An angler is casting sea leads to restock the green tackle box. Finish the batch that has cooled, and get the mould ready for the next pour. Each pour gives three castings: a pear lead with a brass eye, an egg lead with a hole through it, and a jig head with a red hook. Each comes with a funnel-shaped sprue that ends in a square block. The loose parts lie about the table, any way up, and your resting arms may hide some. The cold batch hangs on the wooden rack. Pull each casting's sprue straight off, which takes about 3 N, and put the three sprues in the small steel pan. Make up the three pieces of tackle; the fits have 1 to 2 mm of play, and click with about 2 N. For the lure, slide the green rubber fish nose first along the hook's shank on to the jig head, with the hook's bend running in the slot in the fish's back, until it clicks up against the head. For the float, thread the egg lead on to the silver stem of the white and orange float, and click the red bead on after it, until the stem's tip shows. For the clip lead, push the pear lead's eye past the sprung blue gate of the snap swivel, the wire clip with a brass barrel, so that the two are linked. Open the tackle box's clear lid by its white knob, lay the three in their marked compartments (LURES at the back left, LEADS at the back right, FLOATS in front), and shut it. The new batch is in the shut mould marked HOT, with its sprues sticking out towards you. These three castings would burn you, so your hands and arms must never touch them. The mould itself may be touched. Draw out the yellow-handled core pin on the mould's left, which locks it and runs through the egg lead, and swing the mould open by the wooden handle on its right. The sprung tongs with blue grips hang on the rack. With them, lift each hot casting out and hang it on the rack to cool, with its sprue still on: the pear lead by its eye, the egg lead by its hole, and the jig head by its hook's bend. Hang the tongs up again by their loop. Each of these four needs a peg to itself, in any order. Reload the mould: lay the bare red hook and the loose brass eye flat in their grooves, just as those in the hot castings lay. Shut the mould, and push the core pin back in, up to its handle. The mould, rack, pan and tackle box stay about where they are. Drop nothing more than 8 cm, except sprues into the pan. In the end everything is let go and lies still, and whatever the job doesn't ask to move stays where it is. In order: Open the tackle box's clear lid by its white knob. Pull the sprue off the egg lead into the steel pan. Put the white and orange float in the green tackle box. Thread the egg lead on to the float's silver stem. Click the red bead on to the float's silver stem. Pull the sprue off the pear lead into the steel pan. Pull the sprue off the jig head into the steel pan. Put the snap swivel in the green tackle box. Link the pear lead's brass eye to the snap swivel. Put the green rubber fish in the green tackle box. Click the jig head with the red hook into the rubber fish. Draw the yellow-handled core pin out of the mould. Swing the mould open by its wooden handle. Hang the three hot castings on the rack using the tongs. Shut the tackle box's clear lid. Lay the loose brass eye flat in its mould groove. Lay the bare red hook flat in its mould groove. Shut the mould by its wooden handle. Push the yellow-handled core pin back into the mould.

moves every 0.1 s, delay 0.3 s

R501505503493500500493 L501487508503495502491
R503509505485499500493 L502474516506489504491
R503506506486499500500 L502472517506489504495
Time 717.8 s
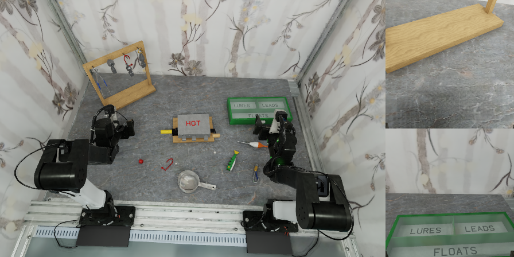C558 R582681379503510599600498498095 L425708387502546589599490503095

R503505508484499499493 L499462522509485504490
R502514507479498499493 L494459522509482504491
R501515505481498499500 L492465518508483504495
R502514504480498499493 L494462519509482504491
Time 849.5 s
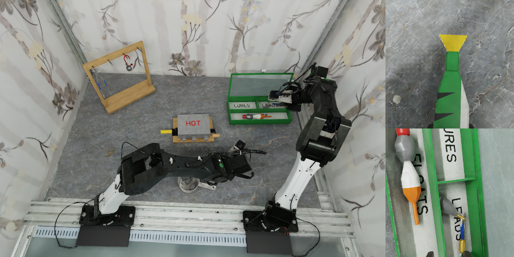C558 R600693405466584543508457590022 L541715344526577559579517442025

R482486476493506501500 L495470505516510501490
R479482476493506501506 L495468506517511502490
R477481474492507501506 L496465507519513501490
R482486476492506501500 L495469505516511501490
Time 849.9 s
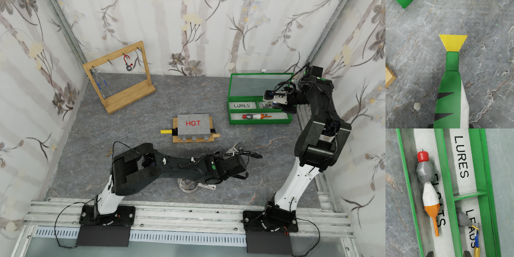C558 R592689399465585539512463592022 L538711345530570564570529435025

R478483473492506501500 L496466505517512501490
R477483472492507502500 L497464507519514501490
R482487475493506501500 L496469506516510500490
R479484473492506501500 L495467508517511500490
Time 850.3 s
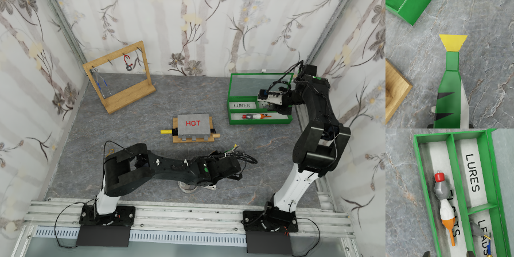C558 R585685394465586536516468593028 L536708346536564568559541431025

R478484472491507501500 L495464508519512500490
R483488476492506501500 L494468507515510499490
R479486472492506501505 L495465507516511499490
R478484470491507501505 L496464507518514499490
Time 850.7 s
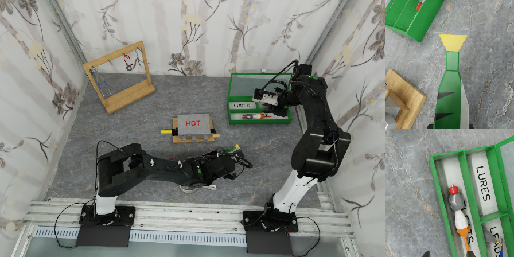C558 R577681388464587532520474594028 L535705347542557571547553430025

R482487474492506501500 L496469503515512499490
R479485473492506501500 L497468503516513499490
R479485471491507501500 L499465503517515499490
R483488475493506501500 L498468502514513498490
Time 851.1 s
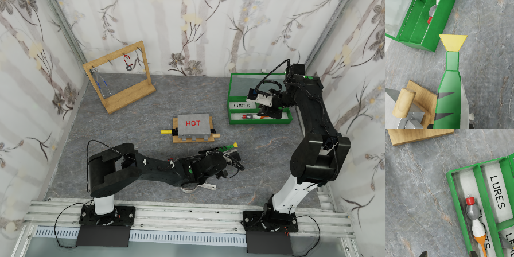C558 R570678382462588527523480595032 L531701349547550573536565433025

R480486472492506501500 L497466503515514498490
R479485470491508501500 L497464502517516499490
R483488475492506501500 L498469499514513498490
R481485473492507501505 L498467500516515499490
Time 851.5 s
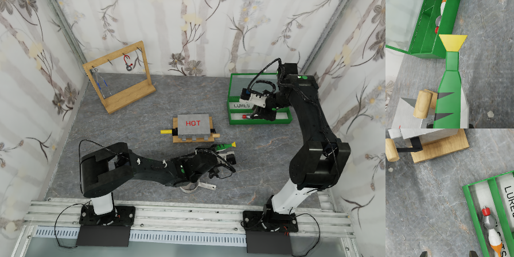C558 R562674376461589523526486596032 L529698351553543573524575438025

R480483471492508501505 L498466499518517499490
R483485476494506500500 L497469499514514498490
R480482474494506501500 L496467499516515499490
R480481474493507501500 L497464498518517499490
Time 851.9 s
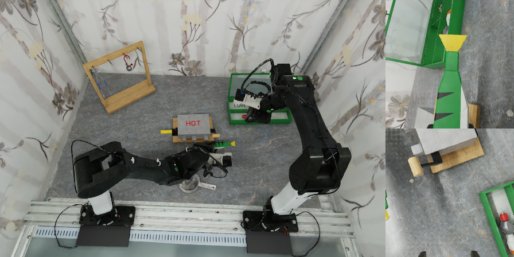C558 R555671369460590518530494595035 L527694352560537571513583445025

R484483479495506501500 L497469496515514499490
R481479477495507501500 L496468497516515499490
R480477475494508502500 L497467496518518500490
R483480479496506501500 L496471495515515499490
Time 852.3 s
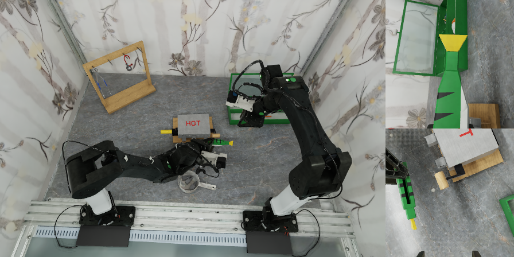C558 R547668362458590513533502594036 L525691354567532567502589455025

R483480478496507502506 L495469495516516500490
R484482479495507502506 L497470492516517500490
R485483481496506501500 L496472493515515499490
R486487485497505501500 L495471494517517500490
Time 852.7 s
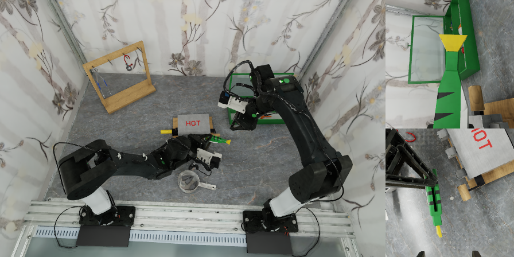C558 R540665356457590509536508593037 L523687356573528562493594466025

R488492488498506501500 L494471493519519502490
R492493491499505501500 L495473492515516500490
R495498495501504500500 L498476489511512498490
R497503499501503500500 L502483486507509497490
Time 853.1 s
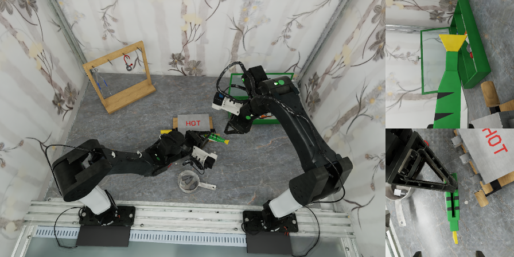C558 R534663352456590506539513591041 L521683357579524556485597479025

R497506501 L502486488504506497490
R497502502503502500500 L500486490503504496490
R497501502503501500500 L500486491503503496490
R497501502504501500500 L500487493503503496490
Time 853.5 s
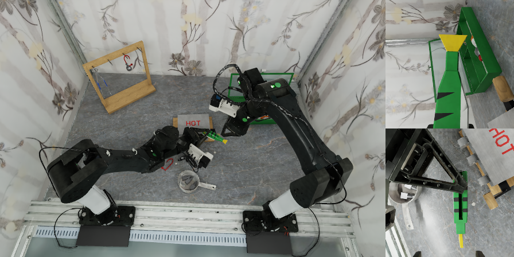C558 R532664350456589504541516590041 L520680358583522551481598488025

R497502502504501500500 L501490495502502497490
R497503502503501500500 L501495497
R498500503504502500500
R499497503504502500500
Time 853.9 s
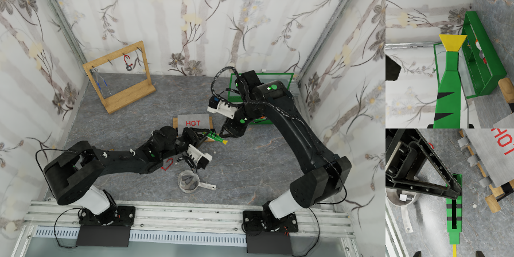C558 R530666350455589504541516590041 L520678356585519549484598491025

R500495502504501499500
R501494501504501499500
R501494501503501499500
R501494501503501500500
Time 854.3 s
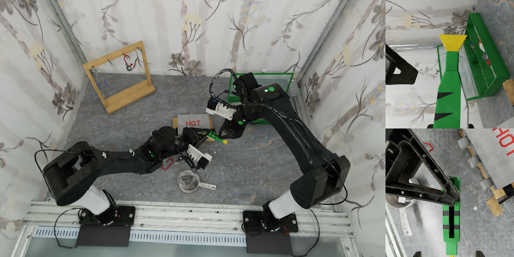C558 R530668350455589504541516590041 L520677356586517548485598492025

R501494501503501500500
R501495501
R500497501
hold
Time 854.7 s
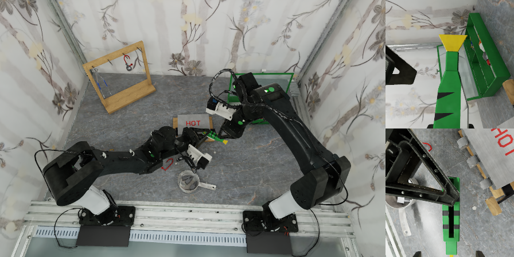C558 R530668350456590505542515590041 L520677356586517548485598492025

hold
hold
hold
R494509503
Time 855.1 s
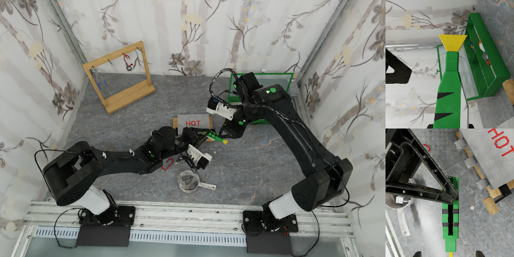C558 R530667350456589507542513590041 L520677356586517548485598492025

R489516504
R488520504
R489524503
R491522504
R492522504
R494519504
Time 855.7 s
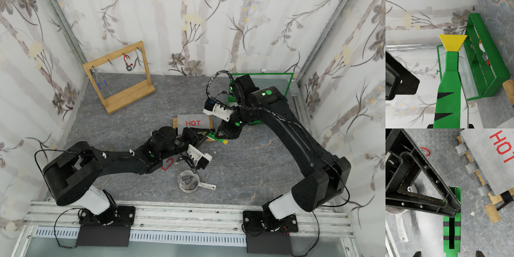C558 R527669351455589508541512590041 L520677355586517548485598492025

R496518503
R496518502
R496519501498501498500
R496520501497501498500
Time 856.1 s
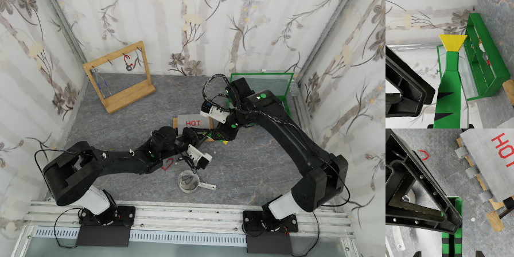C558 R525672352455589509541512590041 L520677355586517548485598492025

R496519501497501498500
R498517502497501499500
R499515501497500498500
R500513500497500498500
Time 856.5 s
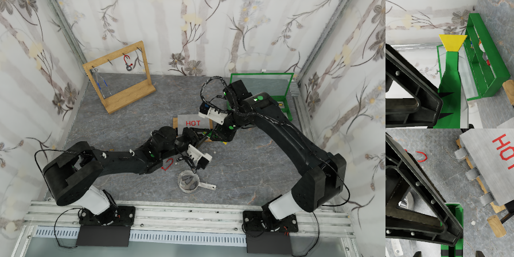C558 R523675352455589510542511590041 L520677355586517548485598492025

R500512500497500498500
R500512499497500498500
R500511499497500498500
R501510499
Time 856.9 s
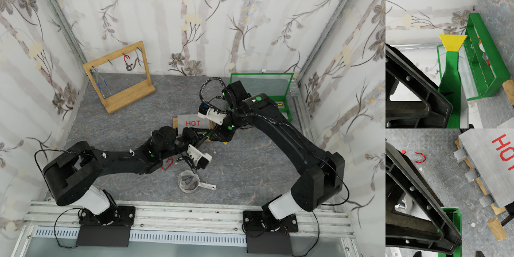C558 R523676352455589510542511590041 L520677355586517548485598492025

R501507499
R501503499
hold
hold
R500500500500500500460
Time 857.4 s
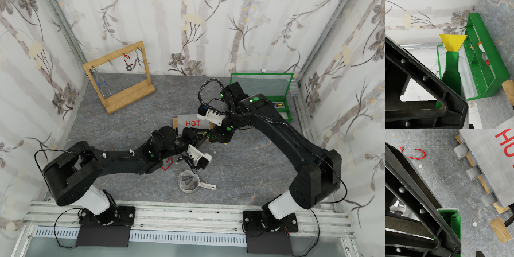C558 R523679352456590508542513590041 L520677355586518548485598491025

R500500500500500500460
R500500500500500500480
R501500500500500500484
R501500500500500500484
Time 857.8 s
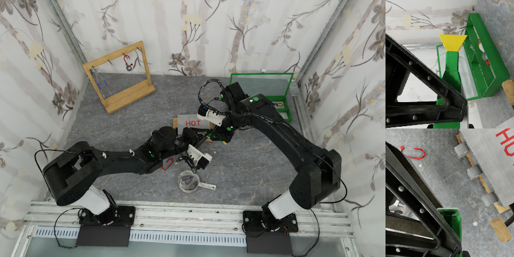C558 R523679352456590508542513590019 L520677355586518548485598491025

R501500500500500500484
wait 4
L500500500500500500514
L500500500500500500512
L500500501500500500511
hold
hold
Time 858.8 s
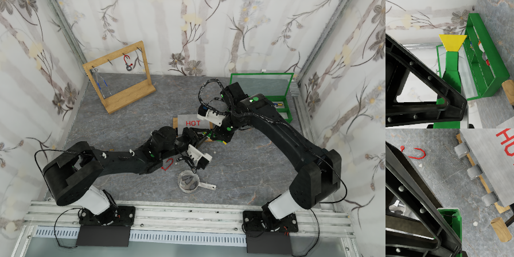C558 R523679352456590507542513590017 L520677355586518548484598491031

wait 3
L487497493
L474495485
L475496484
L474497495498496497500
L474503504495492496500
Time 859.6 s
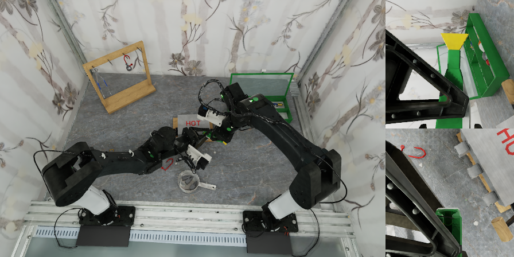C558 R523679352456590507542513590017 L518676354586518548485598492037

L471508514491486494506
L471502522490482490506
L472499529489479487507
L470499531489478486500
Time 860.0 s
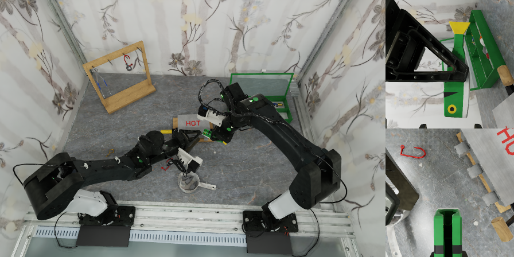C558 R523679352456590507542513590017 L510675352584516551488599489038

L470499531490478485506
L470500531490478484500
L470502531490478484505
L470504532490477484500
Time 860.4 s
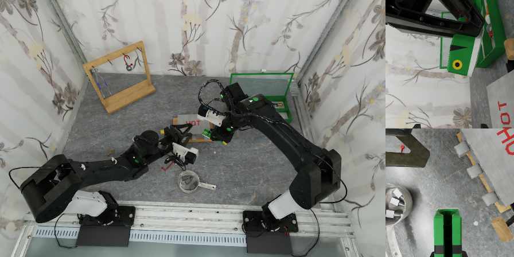C558 R523679352456590507542513590017 L502675359575514565501598478046

L470504532491477483500
L470503532492477482500
L469500532493478481500
L469497532495478480500
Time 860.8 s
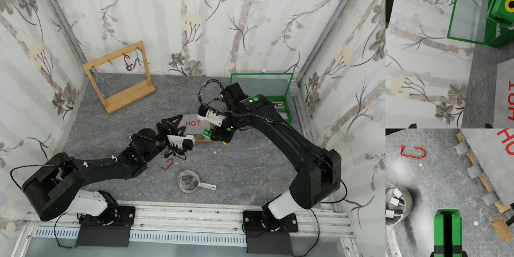C558 R523679352456590507542513590017 L494674368562511578520593471052

L470494532497478479500
L472492532498478479500
L471492532499478479500
L470492532499478478500
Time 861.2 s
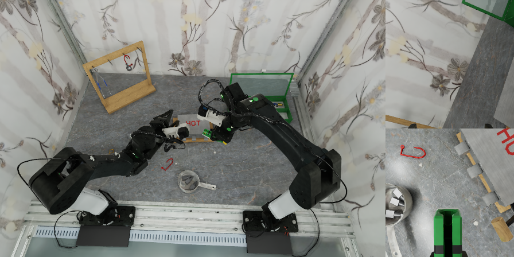C558 R523679352456590507542513590017 L486677376545511588541586469052

L469493532500478478500
L469494531501478478500
L469495530502479478500
L469496529502479478500
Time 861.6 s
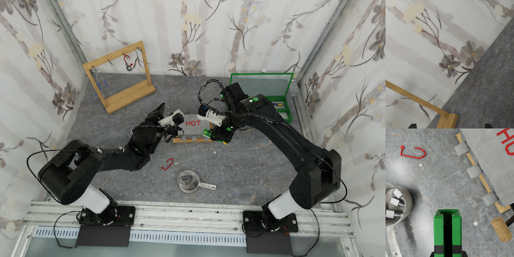C558 R523679352456590507542513590017 L479676385528507596561575476052

L469496529503479478500
L469496529504479478500
L469498528505479479500
L468500528505479479500
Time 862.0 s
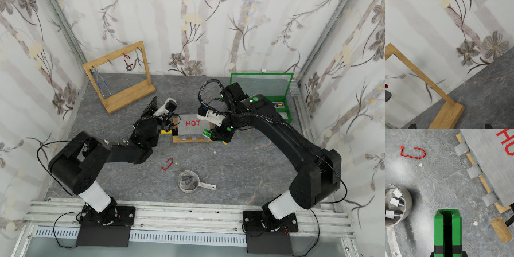C558 R523679352456590507542513590017 L471676394510504599578561490052

L468500527506479479500
L468500527507479479500
L468501526508480480500
L468502525508480480500
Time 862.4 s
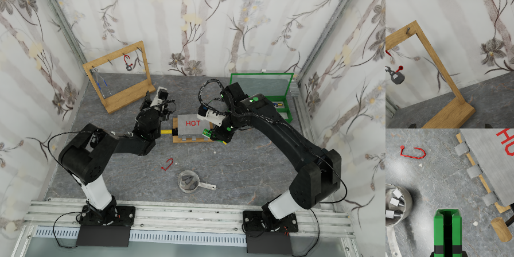C558 R523679352456590507542513590017 L463675403491501600589544508052

L468504525508480481500
L468504525509480481500
L470506523508481482500
L473508519506483485500
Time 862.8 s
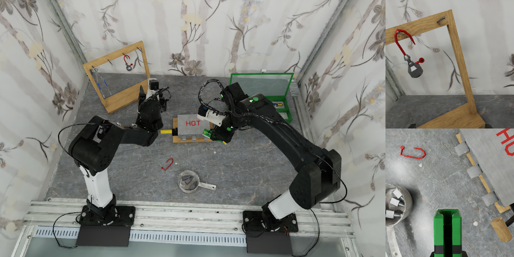C558 R523679352456590507542513590017 L455674411472498596593524528052

L476509516505486488500
L483511511502490492500
L485514509500491494500
L487514509499492495500
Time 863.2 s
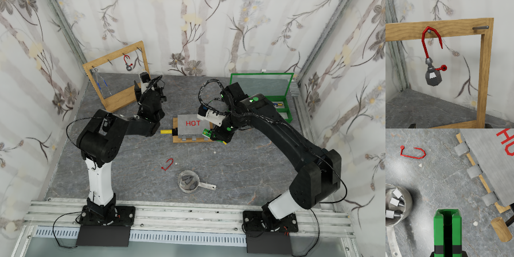C558 R523679352456590507542513590017 L448672418455495589589503545052

L488513510499492496500
L487514510499493497500
L487515509498493497500
L488514509498493497500
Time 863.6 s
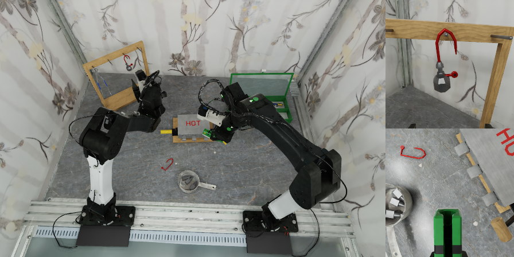C558 R523679352456590507542513590017 L445672421449495586586492551052

L489513509498493497500
L491513507497495499500
L493515505496496500500
L494516503495497502500
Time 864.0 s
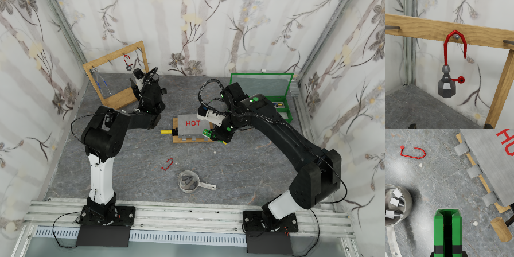C558 R523679352456590507542513590017 L443672423444496583582486555052

L495515504495498502500
L495514504496498502500
L495514504496498502500
L496512503496498502500
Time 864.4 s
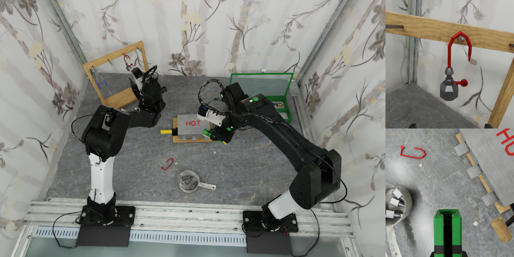C558 R523679352456590507542513590017 L442672424442497581581484557052

L497507502497499502500
L499500501
hold
hold
